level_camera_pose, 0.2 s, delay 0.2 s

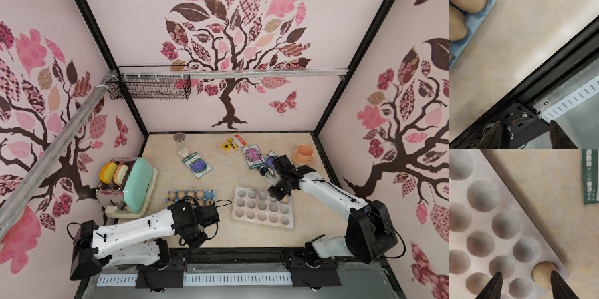R 231 783 394, -12 97 23, 71 -8 70, 49. L -124 767 184, -1 100 -1, 72 0 -70, 50. Camera 888, -1 77 64, 100 1 0
R558696348488597523571492570049 L469692296499600499572500430050

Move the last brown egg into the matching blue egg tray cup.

R567696347488596527577492563049 L469692296499600499572500430049
